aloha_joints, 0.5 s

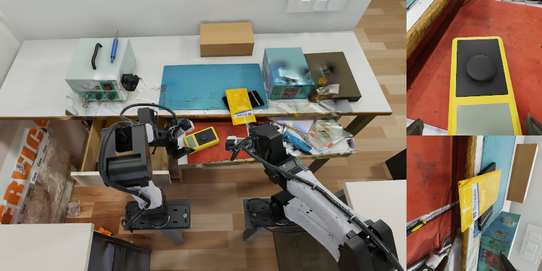R joints 26 42 18 -8 16 -81, 264 -126 132, 85 12 -51, 50 8 86, 43. L joints 7 92 36 -18 51 73, 280 111 43, 27 -74 -61, -95 -32 -4, 91. Camera -162 43 871, 48 1 -87, -2 -100 -2
[0.127, 1.602, 0.620, -0.317, 0.888, 1.271, 0.99, 0.451, 0.735, 0.316, -0.147, 0.276, -1.406, 0.46]

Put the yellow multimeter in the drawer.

[0.078, 1.651, 0.557, -0.185, 0.850, 1.153, 1.00, 0.451, 0.735, 0.316, -0.147, 0.276, -1.406, 0.46]
